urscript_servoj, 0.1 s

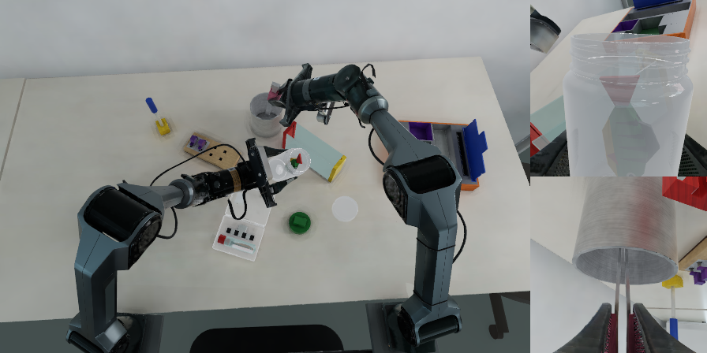R joints 13 131 -106 52 46 96, 520 -51 138, 35 66 -66, -91 39 -8, 16. L joints -26 126 -58 46 -51 -3, 357 -68 97, 35 -89 -30, -91 -25 -34, 63. Camera 10 -5 860, 39 -1 -92, -5 -100 -1
servoj([0.2322, 2.2890, -1.8429, 0.9055, 0.8067, 1.6697]) # right
rq_move(215) # right
servoj([-0.4522, 2.2050, -1.0061, 0.8032, -0.8984, -0.0443]) # left
rq_move(94) # left

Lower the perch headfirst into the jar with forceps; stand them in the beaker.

servoj([0.2171, 2.3255, -1.8783, 0.8856, 0.8568, 1.6847]) # right
rq_move(224) # right
rq_move(196) # left
